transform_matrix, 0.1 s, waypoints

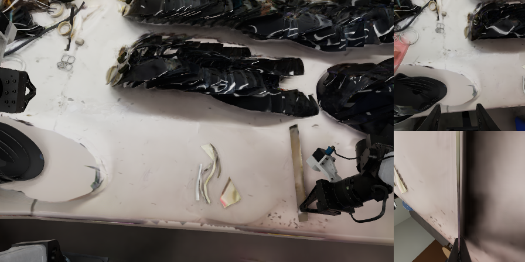R 205 -234 18, -20 58 -79, 10 -79 -60, 2. L 281 342 307, 46 -1 -89, -2 -100 0, 45. Camera 10 -5 858, 39 5 -92, 12 -99 0
right matrix: 0.975 0.101 -0.197 0.205 0.199 -0.792 0.578 -0.234 -0.098 -0.603 -0.792 0.018; gripper: 0.002
left matrix: 0.885 -0.023 0.465 0.281 -0.023 -1.000 -0.007 0.342 0.465 -0.004 -0.885 0.307; gripper: 0.045

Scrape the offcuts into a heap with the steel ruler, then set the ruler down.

right matrix: 0.975 0.089 -0.205 0.202 0.196 -0.780 0.595 -0.233 -0.107 -0.620 -0.777 0.017; gripper: 0.000
left matrix: 0.888 -0.026 0.459 0.282 -0.027 -1.000 -0.005 0.341 0.459 -0.008 -0.888 0.307; gripper: 0.046
